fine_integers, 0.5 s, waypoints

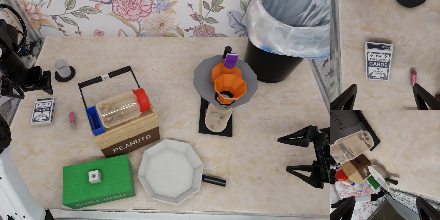R 217 -302 121, 27 73 -62, -61 -37 -70, 92. L 416 436 106, 5 5 -100, 20 -98 -3, 86. Camera 3 -1 710, 51 3 -86, 3 -100 -2
21720,-30204,12137,-20584,8883,529,9229,41570,43559,10557,-30841,-3176,-792,8627

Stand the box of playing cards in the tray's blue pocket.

21719,-30199,12135,-20570,8881,546,9310,42368,45587,7444,-31238,-2250,-23,8609
